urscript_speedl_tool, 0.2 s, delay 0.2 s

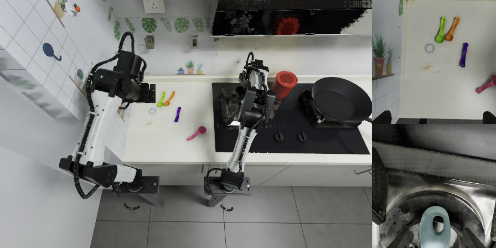R 292 839 612, -2 99 15, 99 0 14, 56. L -190 583 445, 2 88 48, 100 -2 0, 94. Camera 887, -2 88 48, 100 2 0

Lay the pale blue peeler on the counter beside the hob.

speedl(in_tool([0.000, 0.004, -0.001, 0.00, 0.00, 0.00]), a=5) # right
rq_move(136) # right
speedl(in_tool([0.000, 0.000, 0.000, 0.00, 0.00, 0.00]), a=5) # left
rq_move(0) # left
